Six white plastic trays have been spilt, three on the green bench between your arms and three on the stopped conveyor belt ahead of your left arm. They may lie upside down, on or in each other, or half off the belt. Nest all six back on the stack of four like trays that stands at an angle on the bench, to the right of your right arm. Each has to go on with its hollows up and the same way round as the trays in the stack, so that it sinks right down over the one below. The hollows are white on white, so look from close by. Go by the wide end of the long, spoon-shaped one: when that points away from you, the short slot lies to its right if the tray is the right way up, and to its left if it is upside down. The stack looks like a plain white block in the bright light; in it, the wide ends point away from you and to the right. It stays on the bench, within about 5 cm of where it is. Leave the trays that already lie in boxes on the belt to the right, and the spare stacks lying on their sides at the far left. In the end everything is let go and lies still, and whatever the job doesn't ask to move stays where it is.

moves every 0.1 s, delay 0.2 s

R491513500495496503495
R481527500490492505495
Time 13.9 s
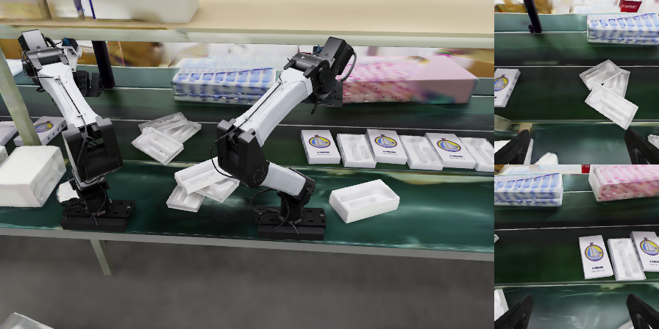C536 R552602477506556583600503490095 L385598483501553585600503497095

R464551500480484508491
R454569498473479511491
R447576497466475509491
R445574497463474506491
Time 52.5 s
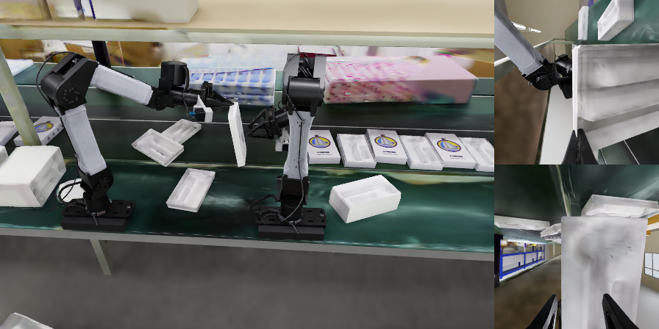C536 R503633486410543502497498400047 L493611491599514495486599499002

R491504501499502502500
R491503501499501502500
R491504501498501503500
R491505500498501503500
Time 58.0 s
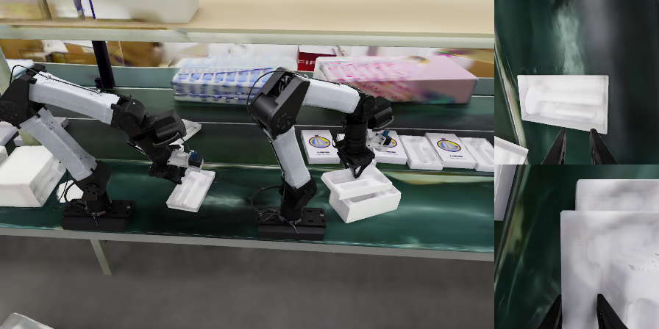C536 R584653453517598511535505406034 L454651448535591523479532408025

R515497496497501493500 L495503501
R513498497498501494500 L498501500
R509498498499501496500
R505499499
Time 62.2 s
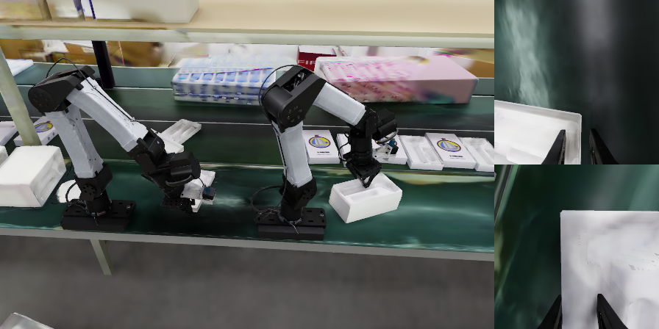C536 R593663453525596510534501406036 L461671439532591526480533408024

R498472502 L500500500500501500491
R477463513505497509500 L500500500500501500492
R456460524509495517500 L500500500500501500494
R429468532511493528500 L500500500500500500495
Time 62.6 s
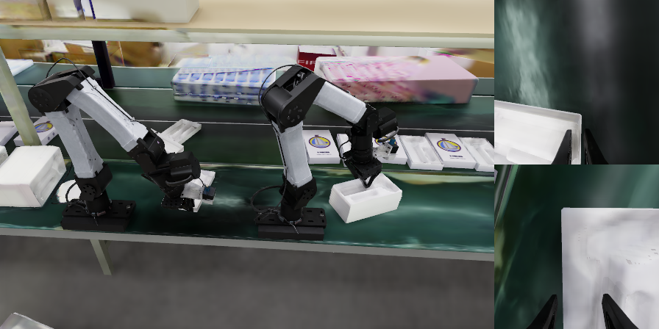C536 R592658454523597511534502406046 L461671439532591526480533408011

R411477534511493537500 L500500500500500500495
R403480533511494543500 L500488500500500500495
R402477532510495546500 L499475500
R403470531509495547500 L506463503498495494500
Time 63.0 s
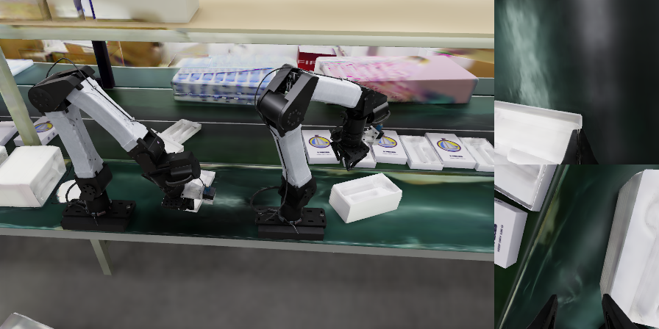C536 R571651465495597523542523412046 L461671439532591526480533408002

R405465530508495548500 L515453506496491487500
R406460528506496549500 L523455514493483478506
R406455526504496551500 L527458521489476472500
R413452523501496550500 L532460524485472466500
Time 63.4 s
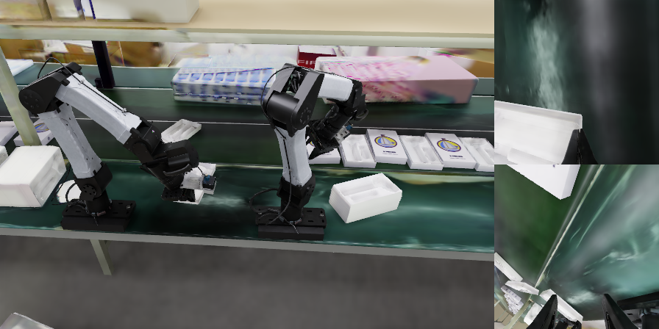C536 R546646474457586527537544419046 L464662440538589526486533407002

R420450521500496549500 L536460524483472462500
R438454516498498541500 L536459522480473460500
R453459512498499534500 L538455522478475457500
R473469507497501523500 L539448522477477454500
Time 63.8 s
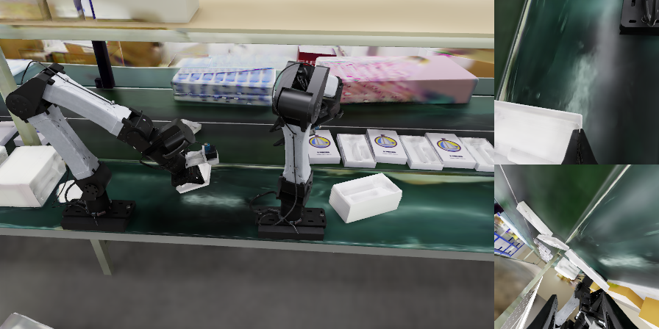C536 R518635480419555521521560423046 L471652449558576530524520405002

R485477504497502515500 L539443523476479452500
R492483502497502510500 L537439524475482450500
R494486501497502507500 L534436525475485449500
R495488500497501506500 L530434527475488448500
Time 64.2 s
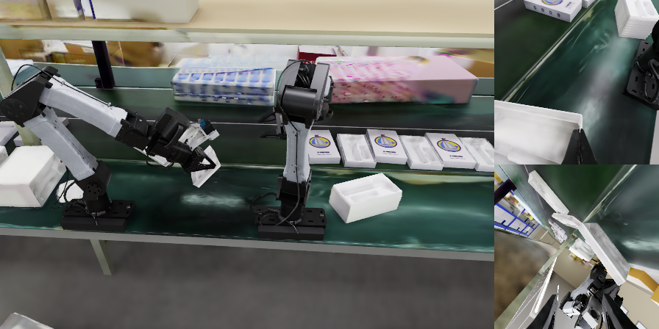C536 R512630482412542521511563423046 L480643456576555534548487413002

R496490499497501505500 L527432528475491447500
R497491499498501504500 L523433527476496448500
R498494500 L518431525478499449500
R499497500 L513436518484502456500
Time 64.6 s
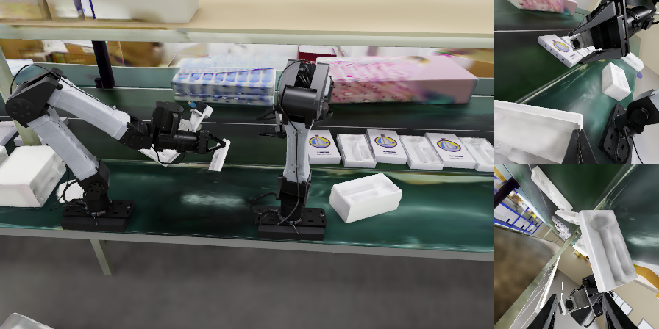C536 R511627482410538521508562422046 L488632467588527539547447429002

R499498500 L508441511488504462500
L504454503493504473500
L501466498497504482500
L501476496499503488500
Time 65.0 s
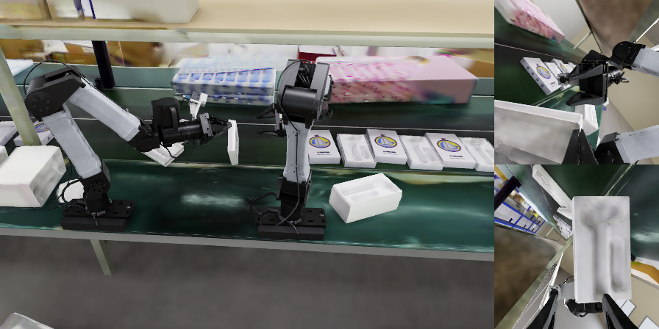C536 R511626482410537521506561421046 L492621473592502539527425440002

L500482497500503492500
L500486498500502494500
L500488498501502495500
L500490499501502495500
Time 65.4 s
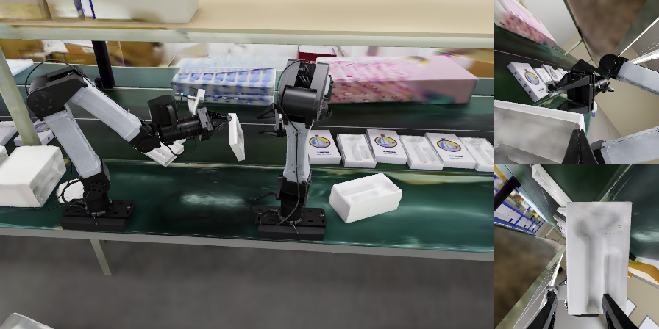C536 R511626482410537521506561421046 L492618472593497538522422441002

L500492499501501497500
L500495500
hold
hold
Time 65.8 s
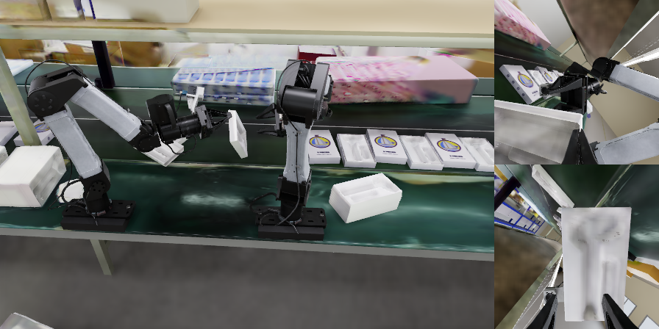C536 R511626482410537521506561421046 L492615472593493536518422440002

hold
R497504504
R493507508
R486510510
R482513511
R486511509
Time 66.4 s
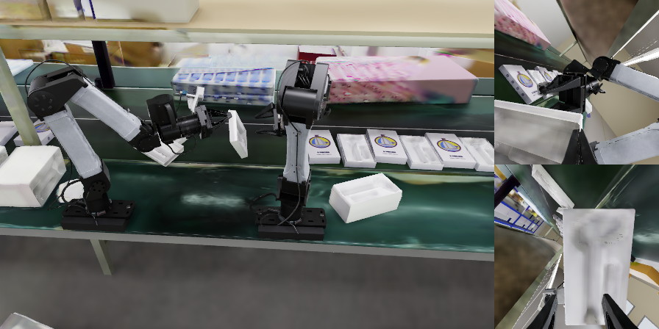C536 R508627484410538520508562422046 L492615472593493536518422440002

R488508510
R488507509500502502500
R489506506
R491505505 L500498500
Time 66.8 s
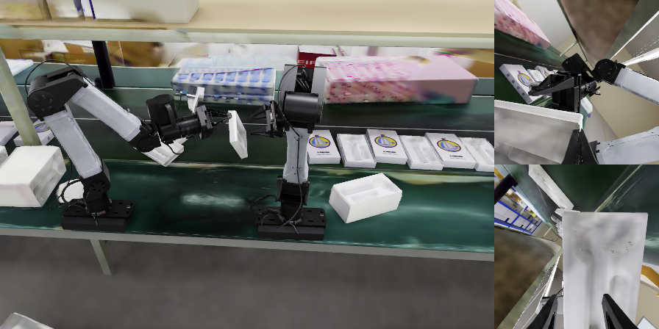C536 R503629485410538520509561422046 L492616472593494536518422440002

R492505505 L500498500
R494505503 L500498500
R494505502 L500498500
R494505503
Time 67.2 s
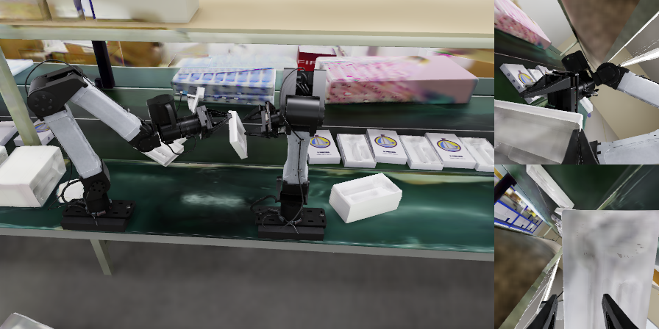C536 R500630486410538520508561421046 L492616472593494536518422440002

R493506502
R493506502
R493506503
R495507503
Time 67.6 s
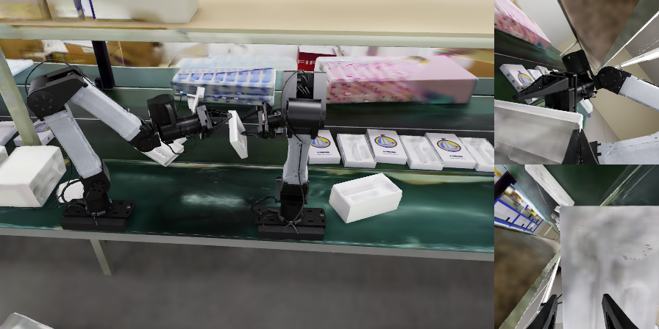C536 R498630486409537520507561421046 L492615472593494536518422440002

R498507503
R501507504
R501507503
R501508502
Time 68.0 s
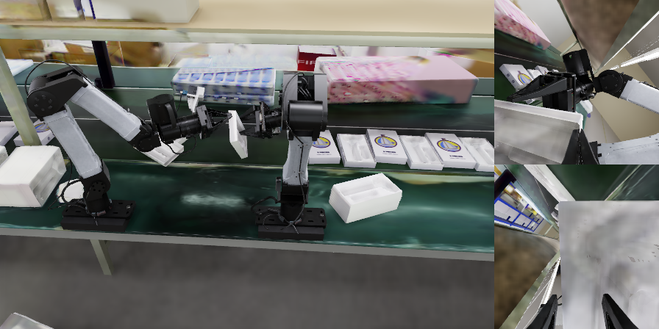C536 R496630486409536520507561421046 L492615472593493536518422440002

R501508501501501498495
R501507501500501498495
R501504501501501498491
R501501501501501499491
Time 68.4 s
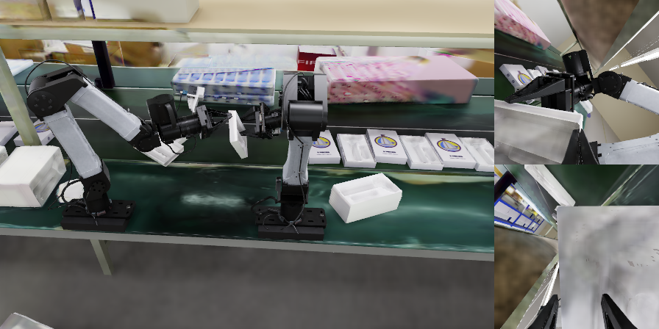C536 R496631486409536520506560421042 L492615472593493536518422440002

R500501500500500500491
R500502499499500500491
R500502499499500500495
R500502499499500500495
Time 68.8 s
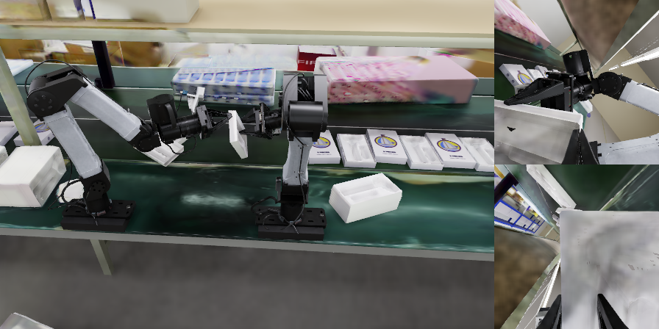C536 R496631487410537521506562422035 L492615472593494536518422440002

R500502499499500500495
R500502499499500500506
hold
hold
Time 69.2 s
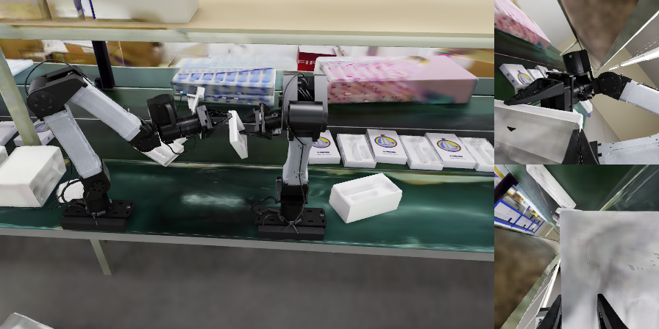C536 R496631487410537521506562421035 L492615472593494536518422440002

L500499500500500499524
L500499500500500499524
L500500500500500499515
R500498501 L500502500
R500498501 L500504500
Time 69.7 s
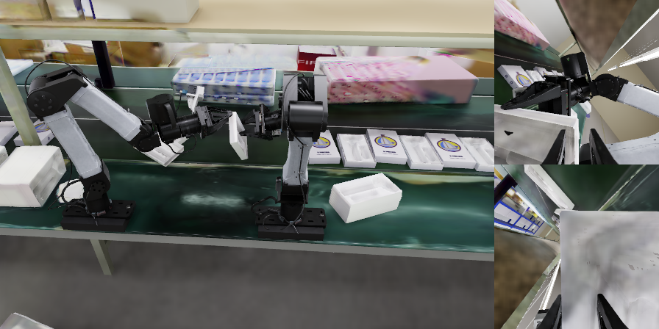C536 R496632486410537521506561421035 L492614472593492536517422439025

R500498501 L501505501
R500498501 L501505501
R500497501 L501505500
R510498501501501498500 L487508502499500502500
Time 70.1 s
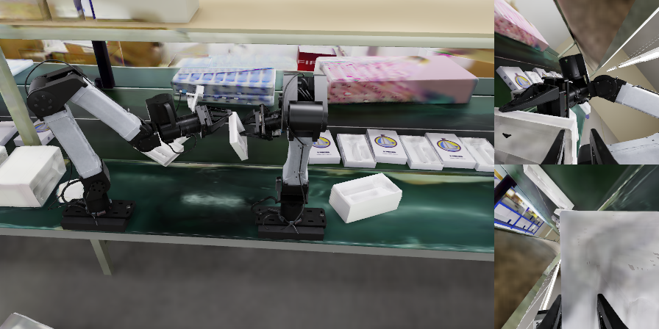C536 R496632486410537521506560420035 L492614472593491536516422439026

R519498502502502496500 L473511504500499503500
R539505500503506485500 L461525515502492515500
R553512498504510475500 L457536524505486526500
R568519489503512464500 L459549529507483538500
R576522481501511458500 L459565533507481548500
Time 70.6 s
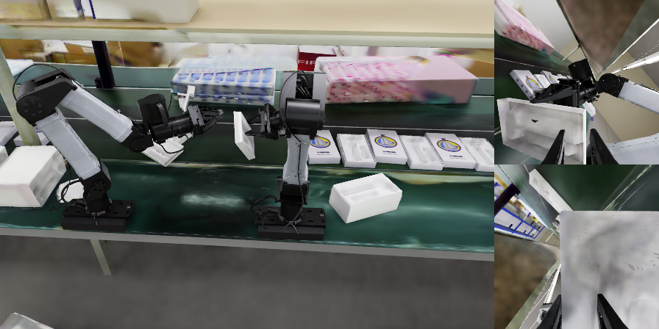C536 R506633488416545528507561421035 L482614476590495543525425438026

R582520476500508454500 L455574533505481556500
R584518474497505452500 L450569531504483558500
R585515471495502452500 L443559527503486559500
R587512468493500452500 L437555522502488560500
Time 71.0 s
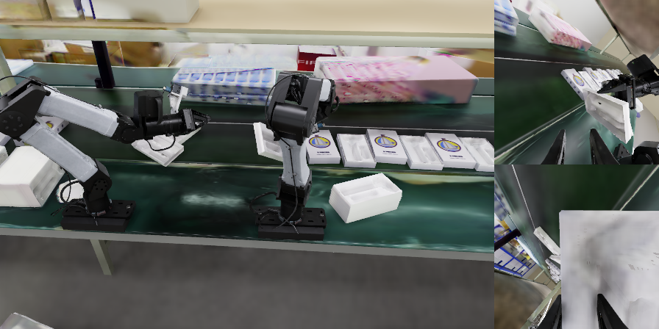C536 R528639486441570540517559421035 L471626485578523558560445441026

R587508461489500455500 L432552517499491561500
R585505456486500457500 L427549512497493561500
R581506449483502461500 L427546509493496560500
R577507445481503465500 L427541504491498558500
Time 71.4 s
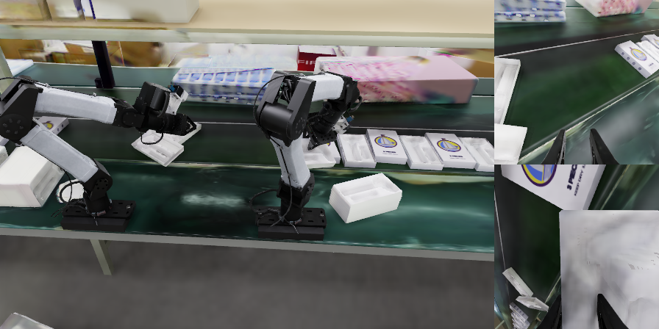C536 R554644477479590537534543416035 L455636493549555568585486449026

R570510446481505471500 L438532500490499548500
R564513448482506476500 L448523496491500539500
R549514458485505482500 L464514494493500526500
R538513466487504487500 L476508495496500516500
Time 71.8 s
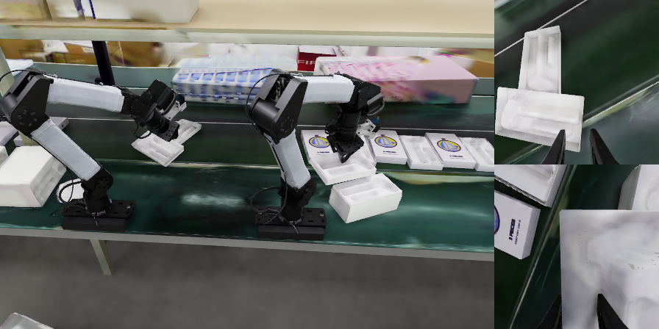C536 R577646462509597522537517409035 L438645496514575564584525452026

R524507480491502491500 L484504496497499509500
R516503489495501493500 L488503497498499506500
R510502494497501495500 L489502497498498505500
R507502495498501496500 L490502498498498505500
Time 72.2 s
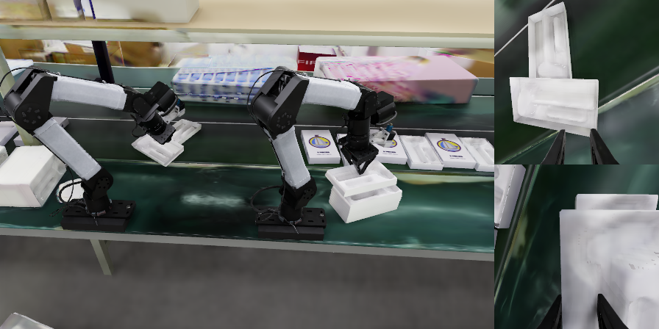C536 R587650453521597511535503406035 L433647495505579562579535449026

R505502495498501497500 L492501498499498503500
R504502495498502498500 L495500499
R504501496 L498501499
R503500498
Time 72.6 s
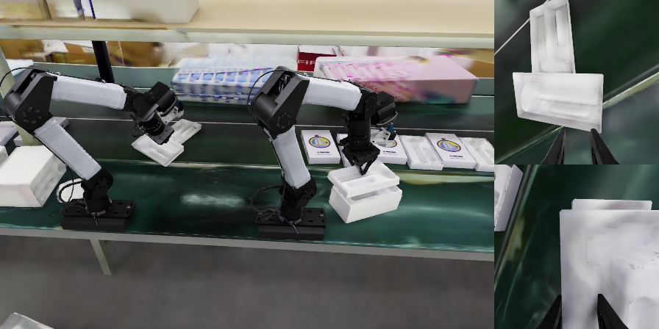C536 R588650452522597510535502407035 L431647495501579561578537450026

hold
hold
hold
hold
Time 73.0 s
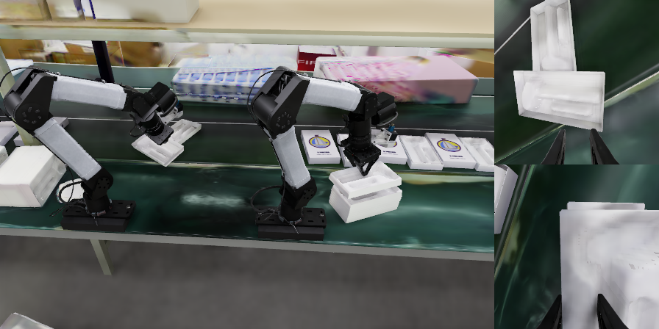C536 R589650452524597509535500406035 L431647495500580561578538450026

R503501501 L508502504
R506501502 L516504508
R509503503 L524509513
R512504505 L529512516500500497500
R512504505501501499500 L528515517501500496500
R512504505 L526517516502499496500
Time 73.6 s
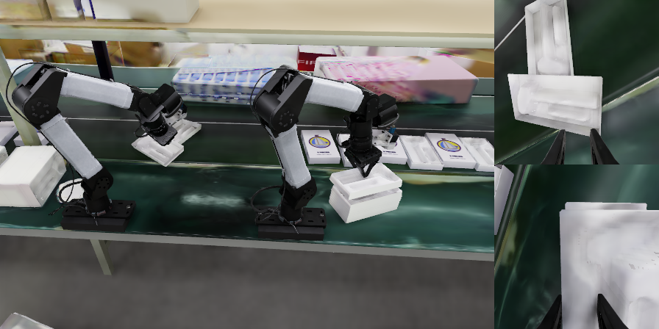C536 R589652452522597508534500406035 L434650497498581559577539449026

R509501504 L520511511502500496500
R507503503 L517510509502500496500
R504506502 L513509509503500495500
R503509502 L511512508502500496500
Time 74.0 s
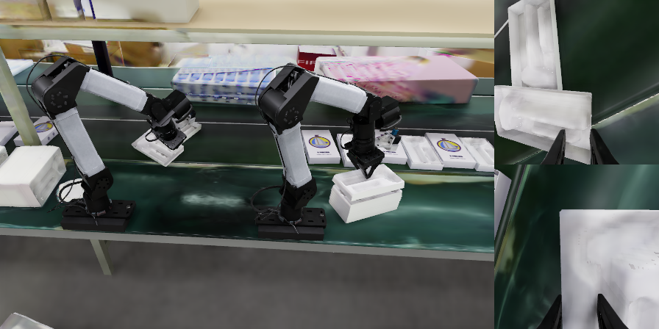C536 R592653453523597508534500406035 L439656501498581558577538449026

R501512501 L509514506501500497500
R502511501 L506516502
R502510501 L504517500
R502507501 L502516499
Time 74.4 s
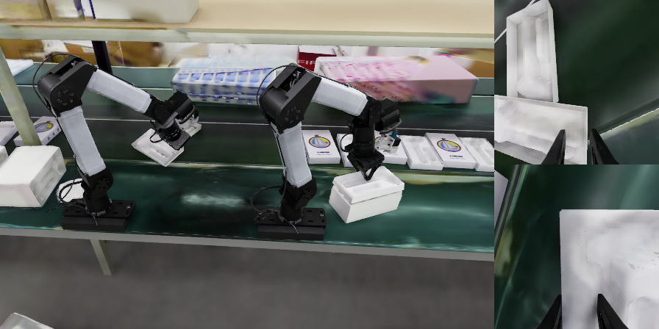C536 R592657453523597508534500406035 L442658503501580561578537450026

R502506502 L501516499
R502506501 L501516499
R502506501 L500516498
R501506501 L500513498
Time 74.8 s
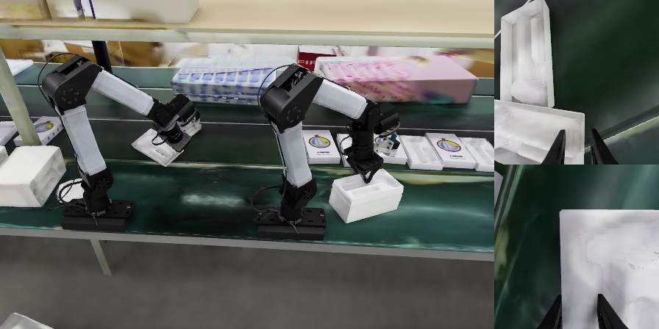C536 R592658453524597508534500406035 L443660504501579561579537450026

R501506501 L499511497
R501504501 L499509497
R501503501 L498509496
L498510496
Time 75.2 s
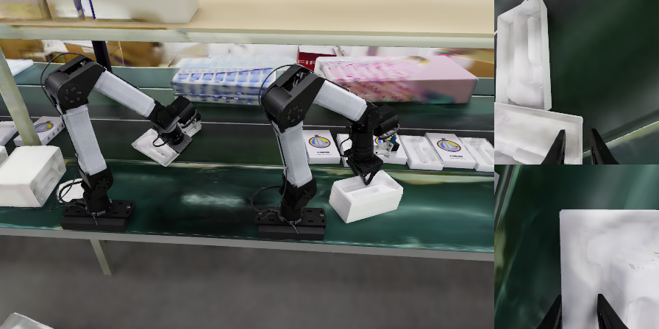C536 R593660453524597508534500406035 L443661504501579561579537451026

L498510496
L498508496
L500505498
L501502499
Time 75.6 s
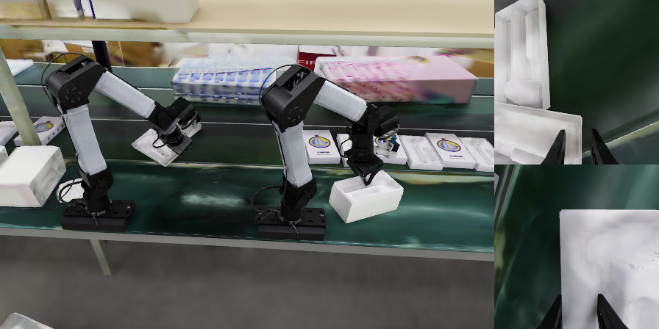C536 R593660453524597509534500406035 L442663504501580560578537450026

hold
hold
hold
hold
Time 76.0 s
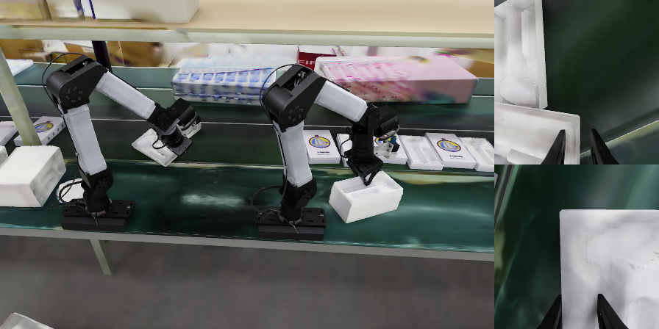C536 R593661453524597508534500406035 L443664504502580560578536450026

hold
R499500500500500500514 L499500500500500501495
R499500500500500500513 L499501500500500500495
R498486501501500500508 L499500500500500500491
R497472502 L500500500500500500491
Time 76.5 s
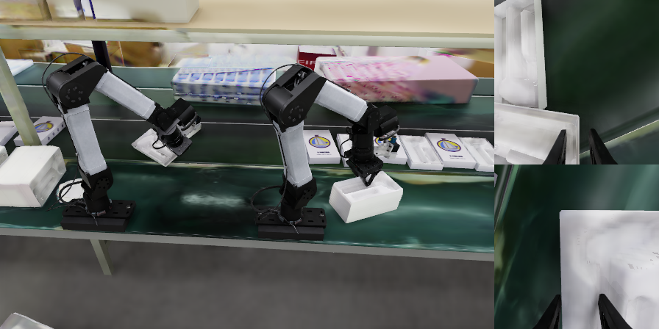C536 R593661453524597508533500406043 L443664504502580560578536450023

R476464513505497509500 L501499500500500500491
R456459525509494516500 L501499500500500500494
R430469533512492528500 L501499500500500500495
R411478535512491537500 L501499500500500500495
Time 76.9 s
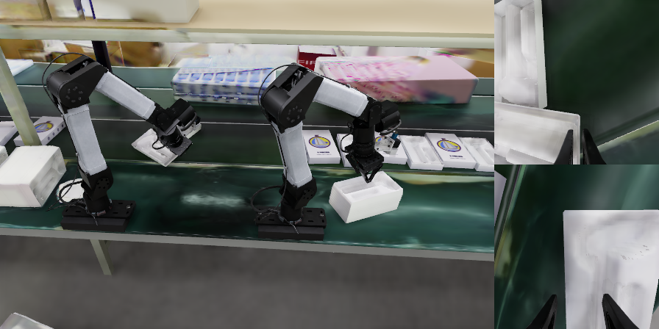C536 R591655454521597510533502406047 L442664504501580560578536450009

R402481534512492542500 L500487498500500500495
R400479534512493545500 L499475497
R402472533511493546500 L506461493502500495500
R403467532510494547500 L516449491506500488500
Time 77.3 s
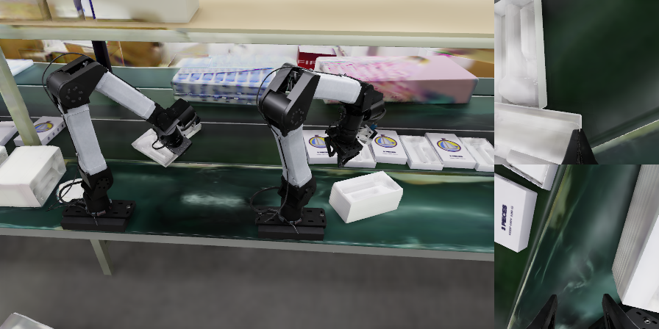C536 R564649467484596523539527412047 L441664503500581558578537449002

R405460530508494549500 L533443483509501475506
R405456528507494551500 L545443474509502465500
R412453525505495550500 L552444469508503456500
R418451522503495549500 L554447468506504452500
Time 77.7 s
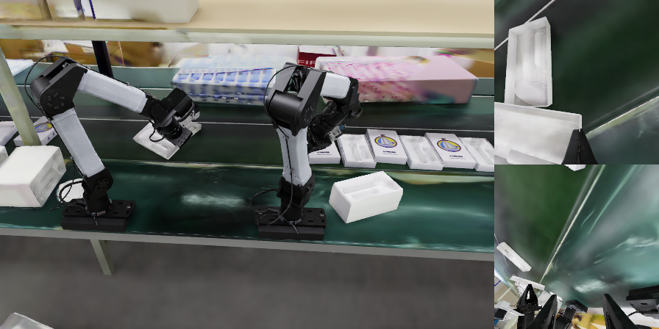C536 R540643475447581525533547418047 L447651500512576564582529450002

R436456516501497541500 L555449472503505449500
R451461511500498535500 L557447475501506447500
R471471506499501524500 L556446478498508446500
R483479502499501516500 L555444478496511445500
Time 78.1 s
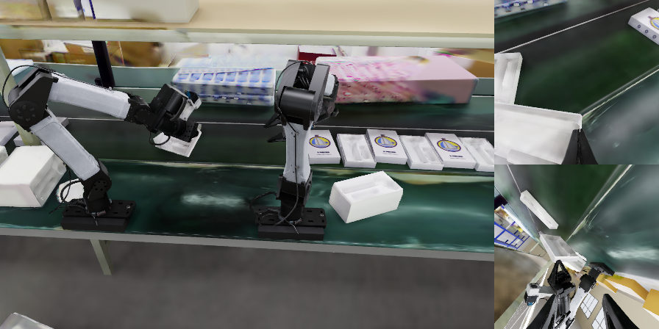C536 R515632482416550520516560422047 L465639489549557566584491446002

R490485500499501510500 L551442475493514444500
R493489498499501507500 L549441472492516444500
R493491498498500506500 L544443468490519448500
R494492497498500505500 L538442467490520450500
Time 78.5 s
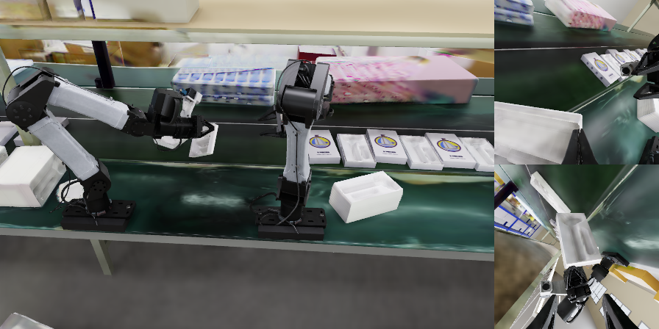C536 R512629483412542522510562422047 L479631483575532557565451442002

R495493497498500504500 L528444471492518458500
R497495497499500503500 L519448474495516464500
R498497498 L510457481498511474500
R499499499 L504467486500508482500
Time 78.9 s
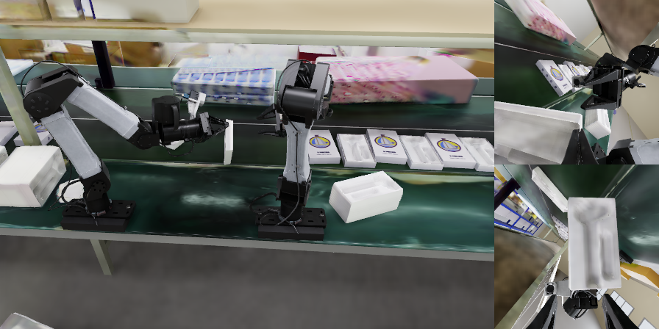C536 R511627483410538521507561421047 L490623476590507543534426442002

L501476490501505489500
L500483492502504493500
L500487494502503495500
L500488494502503495500
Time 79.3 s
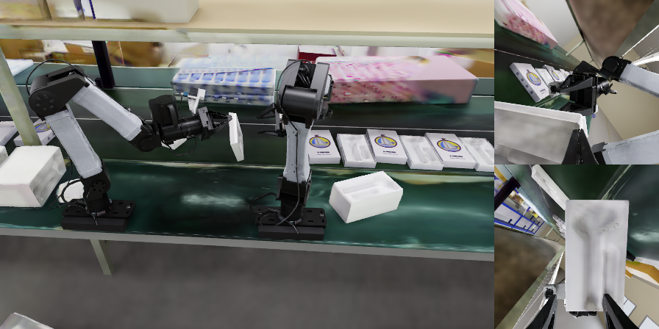C536 R511626482410538521507560421047 L492618474592498539523422442002

L499489495502502496500
L499492496502501497500
L499496498
L499497499
